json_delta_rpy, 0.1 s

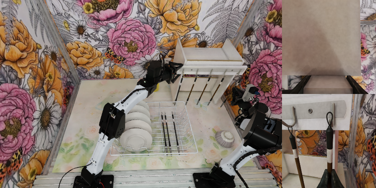R 423 -495 235, 98 14 15, 15 -99 -2, 6. L 492 -166 333, 44 -90 -1, 1 -1 100, 59. Camera -137 63 868, 65 -1 -76, -2 -100 -1

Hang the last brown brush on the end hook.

{"right": {"grip": 0.00}, "left": {"grip": 0.50}}
